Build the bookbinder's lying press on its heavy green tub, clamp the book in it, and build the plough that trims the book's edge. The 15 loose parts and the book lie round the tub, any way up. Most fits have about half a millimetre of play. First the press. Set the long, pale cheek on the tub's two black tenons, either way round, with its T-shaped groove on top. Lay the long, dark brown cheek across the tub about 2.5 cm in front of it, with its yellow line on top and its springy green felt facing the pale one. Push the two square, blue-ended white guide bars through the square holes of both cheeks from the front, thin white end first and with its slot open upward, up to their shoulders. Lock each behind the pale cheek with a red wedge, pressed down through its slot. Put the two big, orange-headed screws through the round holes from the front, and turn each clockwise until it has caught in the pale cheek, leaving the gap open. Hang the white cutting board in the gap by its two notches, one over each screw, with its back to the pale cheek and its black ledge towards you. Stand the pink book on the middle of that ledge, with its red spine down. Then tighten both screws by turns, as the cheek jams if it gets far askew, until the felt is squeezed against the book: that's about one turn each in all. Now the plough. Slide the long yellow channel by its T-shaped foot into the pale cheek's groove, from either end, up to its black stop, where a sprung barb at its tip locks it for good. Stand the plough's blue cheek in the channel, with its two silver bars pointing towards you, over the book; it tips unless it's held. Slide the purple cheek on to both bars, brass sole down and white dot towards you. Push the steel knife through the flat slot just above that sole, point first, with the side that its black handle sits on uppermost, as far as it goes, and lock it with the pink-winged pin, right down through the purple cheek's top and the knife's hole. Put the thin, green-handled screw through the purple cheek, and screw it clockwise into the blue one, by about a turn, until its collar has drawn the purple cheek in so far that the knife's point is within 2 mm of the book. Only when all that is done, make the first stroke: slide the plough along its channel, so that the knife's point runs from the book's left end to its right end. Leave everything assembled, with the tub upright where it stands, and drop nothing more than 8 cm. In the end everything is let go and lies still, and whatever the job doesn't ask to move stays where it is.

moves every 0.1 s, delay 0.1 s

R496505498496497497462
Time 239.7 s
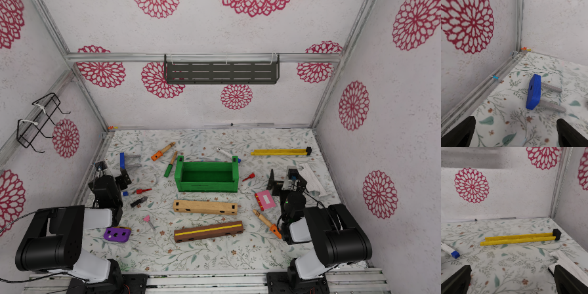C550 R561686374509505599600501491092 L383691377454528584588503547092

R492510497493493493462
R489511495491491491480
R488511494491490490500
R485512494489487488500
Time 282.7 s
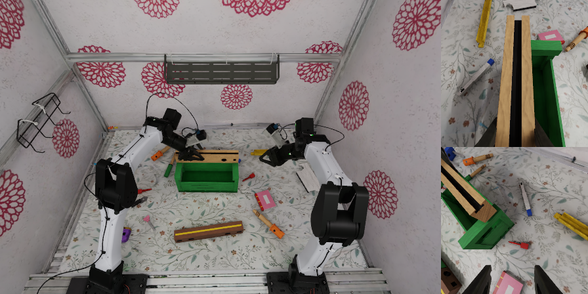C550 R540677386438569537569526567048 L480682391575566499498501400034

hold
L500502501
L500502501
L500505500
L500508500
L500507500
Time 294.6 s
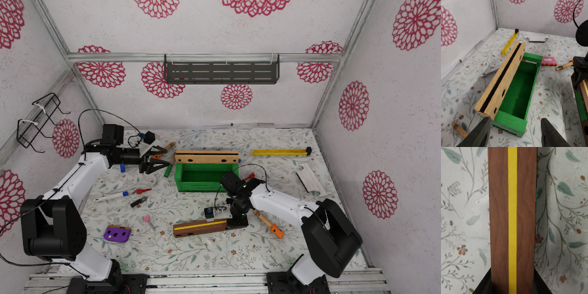C550 R504705331470595494487502599034 L449662374587541527529501404057

R487446545499502505490
R490446545498502505490
R496450543497502505490
R499454541497502505490
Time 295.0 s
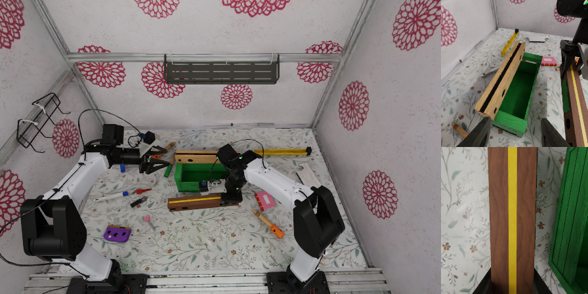C550 R500690348468595497492500600034 L449662374587541527529501404057

R502463534497502504490
R503468529497501504490
R503475522497500505490
R503479519498500505490
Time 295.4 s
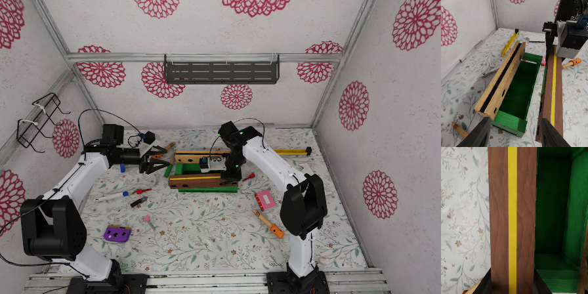C550 R500681363468595499497501600034 L449662374587541527529501404057

R502482516499500506490
R501483516500500506490
R499484517501500507490
R498486518502500508490
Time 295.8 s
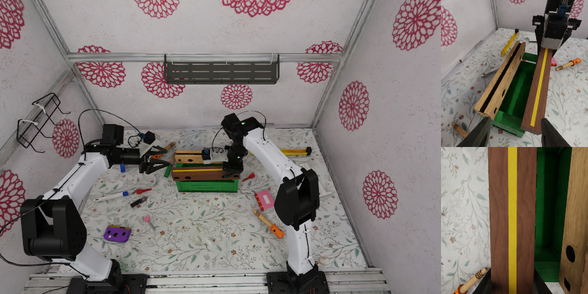C550 R502680369469595498500502600034 L449662374587541527529501404057

R497487516502499508490
R495491511502499507490
R493492508502499506490
R493494506502499506490
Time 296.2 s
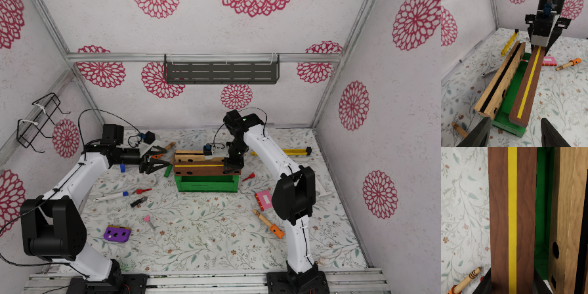C550 R503680373469595499502502600034 L449662374587541527529501404057

R493496507502499506490
R493497507502499505490
R493499508502499505490
R494498507502499505490
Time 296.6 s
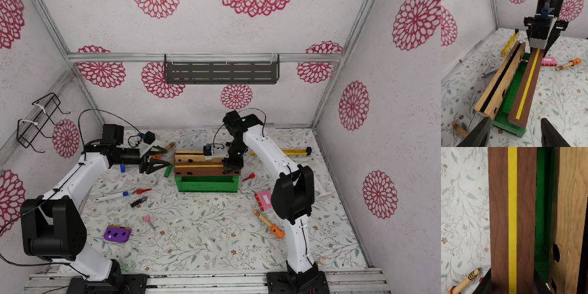C550 R503682374469595498502503600034 L449662374587541527529501404057

R495495507502500505490
R495493505503499505490
R495493504502499505490
R496493504502499505490
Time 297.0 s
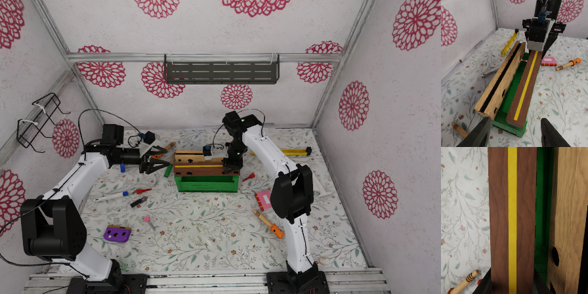C550 R503683374469595498502502600034 L449662374587541527529501404057

R496493504502499504490
R496493503502499504490
R496493502501499504490
R496493502501499504490
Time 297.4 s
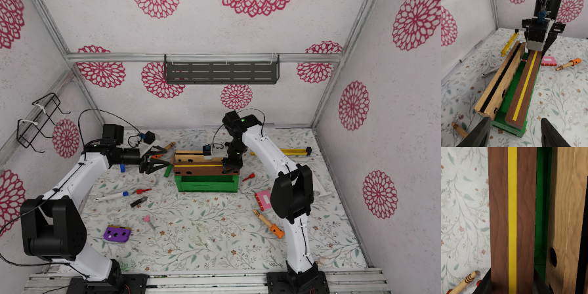C550 R502683375468595499501502600034 L449662374587541527529501404057

R498494502501500503490
R498495502
R499496501
R499496500
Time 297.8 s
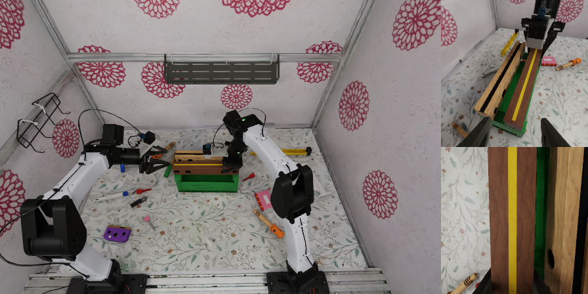C550 R502682375466594499501502600034 L449662374587541527529501404057

R500497500
R500497500
R500498500
R500498500
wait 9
R501499498
R501500496501500501490
R501502496
R501504496
R501506499
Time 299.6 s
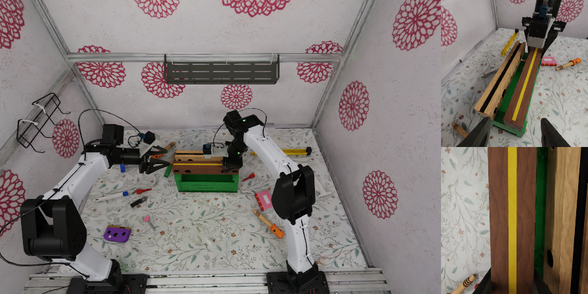C550 R501681375465594500501500600034 L449662374587541527529501404057

R501509502
R501510501
R501509500
R502510499
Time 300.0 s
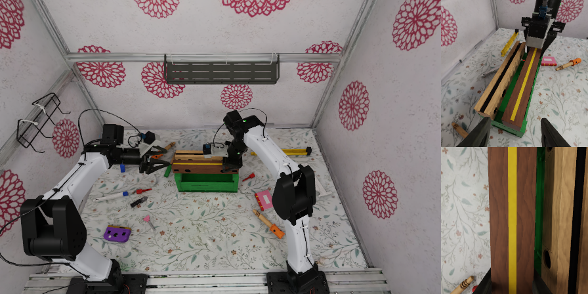C550 R501682376464593502501499600034 L449662374587541527529501404057

R502509498
R502510498
R503509498
R503510498
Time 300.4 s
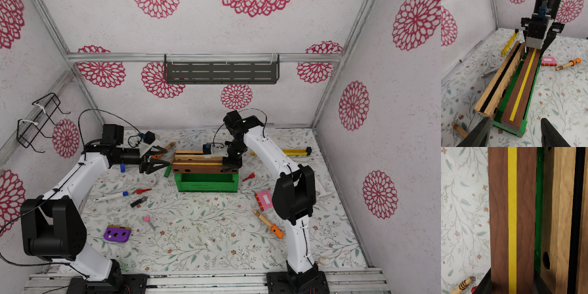C550 R501682376464593502501498600034 L449662374587541527529501404057

R503510497
R502510497
R502509497
R502508498
R502508498
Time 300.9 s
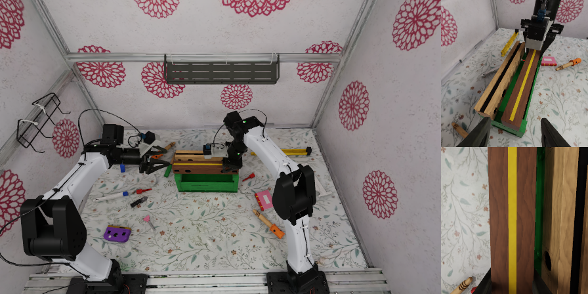C550 R501683376464593502501499600034 L449662374587541527529501404057

R502509497
R502507497
R501505499
hold
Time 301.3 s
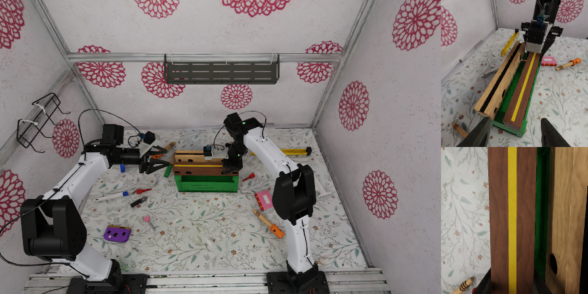C550 R502685376465594500501500600034 L449662374587541527529501404057

hold
hold
R501502499
R501502499
hold
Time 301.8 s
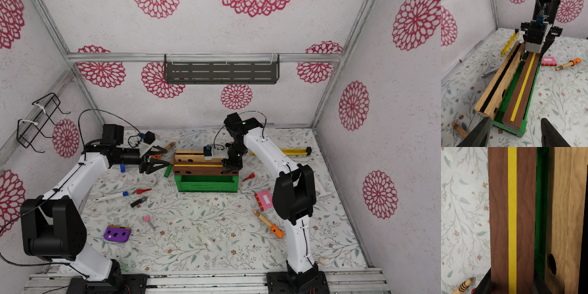C550 R502685376465594501502500600034 L449662374587541527529501404057

hold
hold
R500500499500500500517
R500501499500500500517
R500500499500500500515
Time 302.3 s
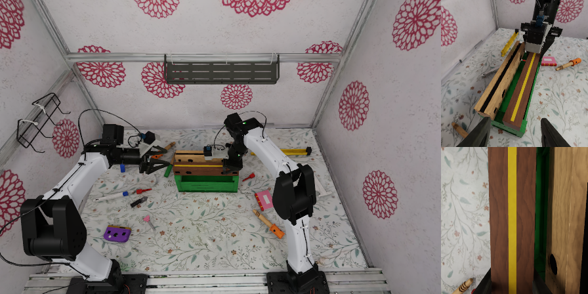C550 R501685376464593500501500600041 L449662374587541527529501404057

R503501499
R504503499500500497500
R504504499499500497500
R509494496498500496500
R513484493496499495500
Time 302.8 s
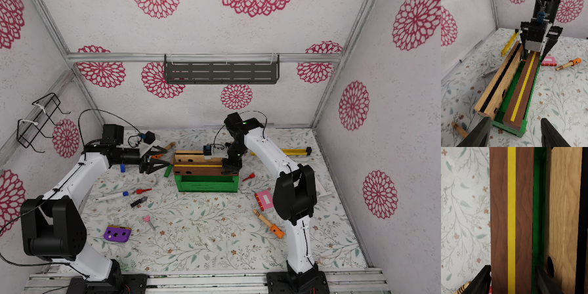C550 R501684376462593501501500600049 L449662374587541527529501404057

R515472496499500498500
R515466499503501501500
R524478496501506504485
R530481494500510507485
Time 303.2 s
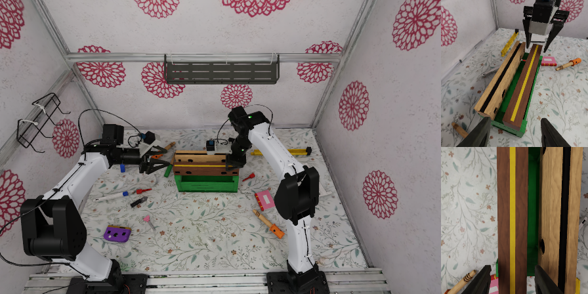C550 R505676376462593502502498600046 L449662374587541527529501404057

R535488495501515511492
R534496501503517513500
R528509509504518515500
R523516517506518517500
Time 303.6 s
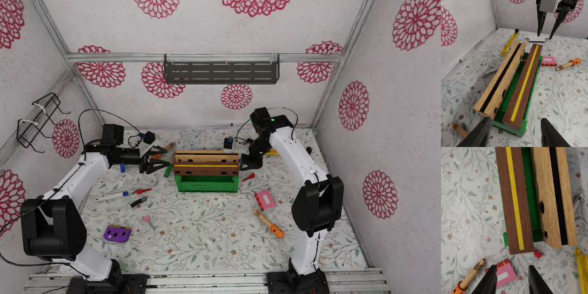C550 R519673372456589508517500599035 L449662374587541527529501404057

R517522527507518517500
R514523534509517517500
R506513533509513514500
R503514535508511513500
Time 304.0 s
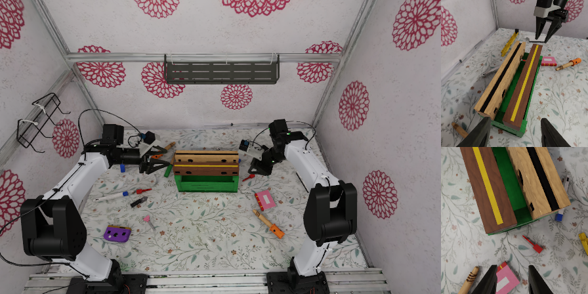C550 R527683375447583519536501593035 L449662374587541527529501404057

R503515537508510512500
R505525538506511512500
R505526531503509509500
R504530533502509509500
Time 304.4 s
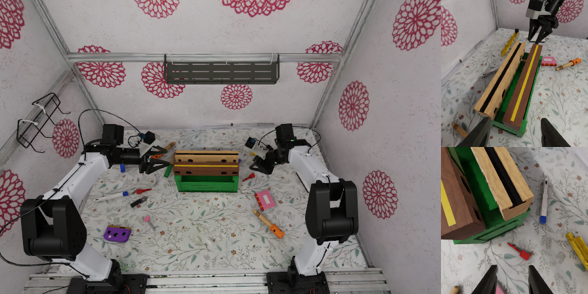C550 R530688383442576531545498589035 L449662374587541527529501404057

R503530536503509509500
R504532539504509510500
R503526530503507508500
R500524527502506507500
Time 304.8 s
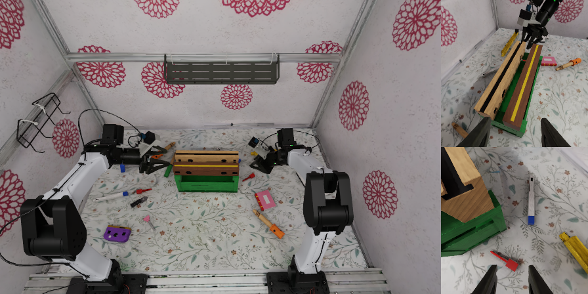C550 R532697392440571537553500585035 L449662374587541527529501404057

R497520525503505506500
R496522525502504506500
R497523522501504505500
R497521518500504504500
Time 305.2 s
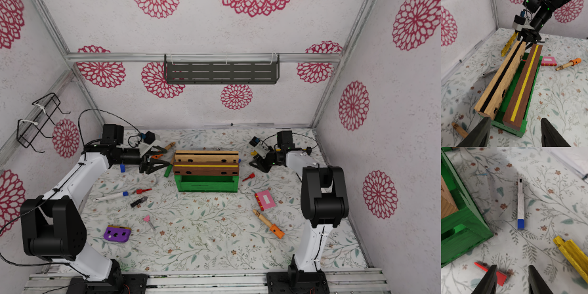C550 R532701398439567542556500583035 L449662374587541527529501404057

R498515515501503504500
R496513513501502503500
R494513512
R492515511500501502500
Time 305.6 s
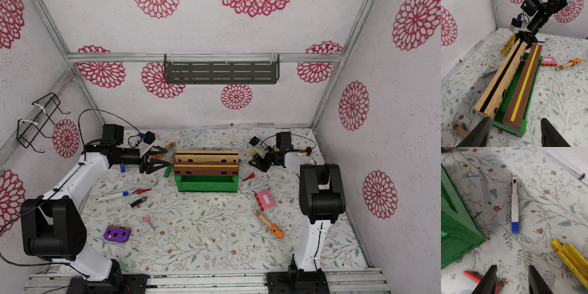C550 R532704401439565544558499581035 L449662374587541527529501404057

R492515511
R492513512501500502500
R492512511
R492510509
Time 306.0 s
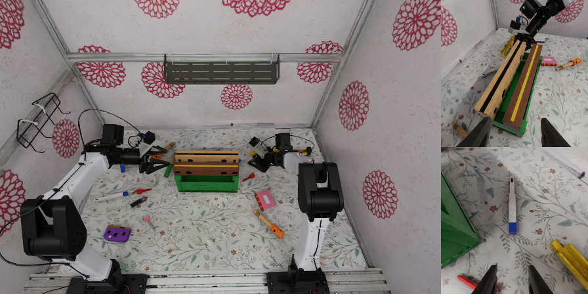C550 R532706402439565545559499581035 L449662374587541527529501404057

R493507508
R494506508
R494507507
R494506507
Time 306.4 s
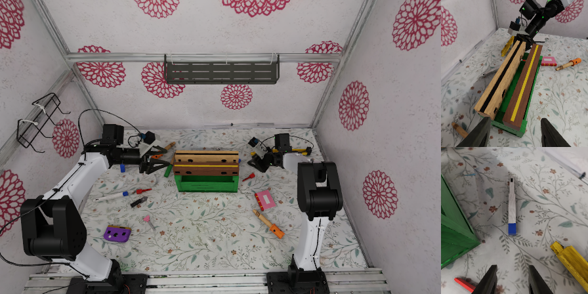C550 R531707403439565545558499581035 L449662374587541527529501404057

R495506506
R497502504
R499499503
R499498502
